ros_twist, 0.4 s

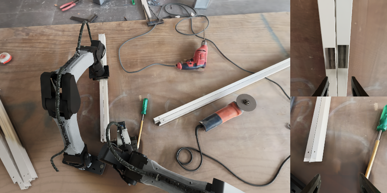R 133 156 107, 51 39 -77, 47 -87 -13, 62. L 423 378 60, 7 4 -100, 40 -92 -1, 39. Camera 47 28 814, 40 11 -91, 26 -96 0

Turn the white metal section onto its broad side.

right_twist: {linear: {x: 0.000, y: 0.000, z: 0.000}, angular: {x: 0.00, y: 0.00, z: 0.00}}
right_gripper: {position: 0.062}
left_twist: {linear: {x: 0.001, y: -0.002, z: 0.000}, angular: {x: 0.00, y: 0.00, z: 0.00}}
left_gripper: {position: 0.038}
